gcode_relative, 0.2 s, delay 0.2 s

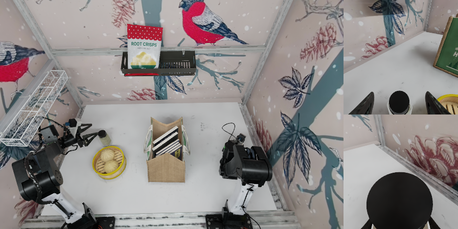R 373 -433 50, 74 -60 -31, -63 -77 -1, 48. L 411 353 171, 63 -75 -18, -77 -64 -2, 69. Camera -121 -58 912, 64 -1 -77, -2 -100 -1

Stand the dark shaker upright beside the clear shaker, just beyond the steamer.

T1 G91 G1 X-1.9 Y-0.6 Z24.1 A-0.2 B0.6 C-0.1 S36.6
T2 G91 G1 X0.0 Y0.0 Z0.0 A0.0 B0.0 C0.0 S70.4
